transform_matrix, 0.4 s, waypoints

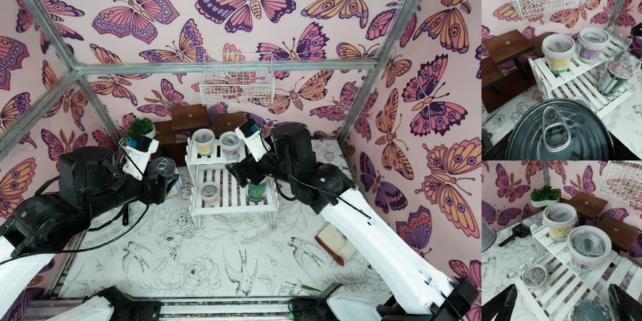R 323 -53 363, 62 66 -43, 74 -67 4, 91. L 272 146 367, 75 -44 -50, -51 -86 0, 74. Camera -53 -51 802, 64 0 -77, -1 -100 -1
right matrix: 0.264 0.742 0.616 0.323 0.343 -0.669 0.659 -0.053 0.901 0.038 -0.431 0.363; gripper: 0.091
left matrix: 0.426 -0.510 0.747 0.272 -0.255 -0.860 -0.442 0.146 0.868 -0.002 -0.497 0.367; gripper: 0.074

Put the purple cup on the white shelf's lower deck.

right matrix: 0.254 0.869 0.424 0.369 0.427 -0.494 0.757 -0.079 0.868 -0.011 -0.497 0.381; gripper: 0.092
left matrix: 0.425 -0.509 0.749 0.272 -0.255 -0.861 -0.441 0.146 0.869 -0.003 -0.496 0.367; gripper: 0.069
